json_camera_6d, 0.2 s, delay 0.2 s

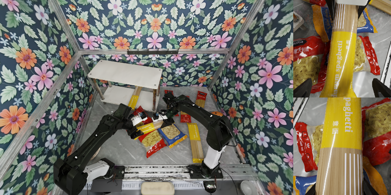R 93 180 821, -51 69 52, -34 -71 61, 55. L -47 190 755, 59 34 73, 39 67 -63, 92. Camera 897, -1 -63 -78
{"right": {"position": [0.093, 0.180, 0.821], "rotation": [-0.789, -0.136, -0.599, -0.343, -0.712, 0.613], "gripper": 0.055}, "left": {"position": [-0.047, 0.190, 0.755], "rotation": [0.708, -0.657, -0.261, 0.392, 0.672, -0.628], "gripper": 0.092}}

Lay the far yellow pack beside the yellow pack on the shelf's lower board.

{"right": {"position": [0.086, 0.175, 0.807], "rotation": [-0.749, -0.173, -0.639, -0.352, -0.714, 0.605], "gripper": 0.015}, "left": {"position": [-0.038, 0.174, 0.737], "rotation": [0.675, -0.641, -0.364, 0.358, 0.717, -0.599], "gripper": 0.095}}
